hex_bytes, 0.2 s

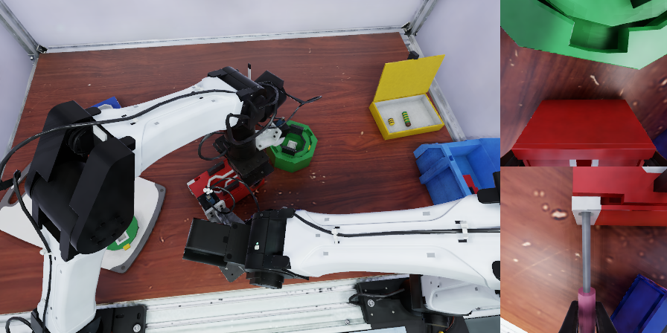R -27 580 114, -21 94 26, 79 1 61, 13. L -12 582 279, 4 100 -5, 59 -6 -81, 84. Camera 617, 0 90 44, 100 0 0

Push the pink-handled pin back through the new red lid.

8228038077F57E180DFFF8047FB80080B8027ED3AA
